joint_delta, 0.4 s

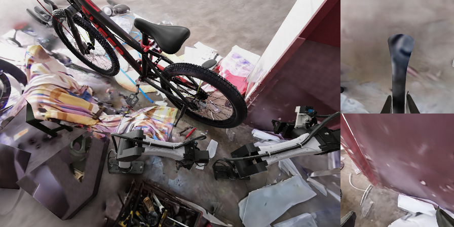R joints -74 66 78 -78 -52 -60, 185 -478 309, 83 -4 -56, -4 -100 1, 92. L joints -86 106 77 -61 -6 -55, 40 -22 62, 12 2 -99, -52 -85 -7, 15. Camera -156 38 916, 51 3 -86, 6 -100 0

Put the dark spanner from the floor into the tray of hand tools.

R500500500500500500501 L427424567427509656485
